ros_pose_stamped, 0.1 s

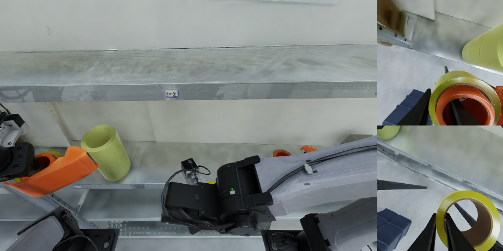R 75 -21 99, 39 20 -90, 43 -90 -1, 18. L 120 398 203, 31 16 -94, 30 -95 -6, 33. Camera -90 -5 557, 72 2 -69, 1 -100 -1
right_pose: {position: {x: 0.0755, y: -0.0212, z: 0.0991}, orientation: {x: -0.951, y: -0.214, z: -0.217, w: 0.055}}
right_gripper: {position: 0.0183}
left_pose: {position: {x: 0.1198, y: 0.3979, z: 0.2027}, orientation: {x: -0.973, y: -0.145, z: -0.170, w: 0.058}}
left_gripper: {position: 0.0331}

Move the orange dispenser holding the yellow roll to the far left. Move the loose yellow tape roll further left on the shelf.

right_pose: {position: {x: 0.0741, y: -0.0236, z: 0.0991}, orientation: {x: -0.952, y: -0.211, z: -0.217, w: 0.048}}
right_gripper: {position: 0.0000}
left_pose: {position: {x: 0.1285, y: 0.4316, z: 0.1856}, orientation: {x: -0.973, y: -0.140, z: -0.173, w: 0.066}}
left_gripper: {position: 0.0003}
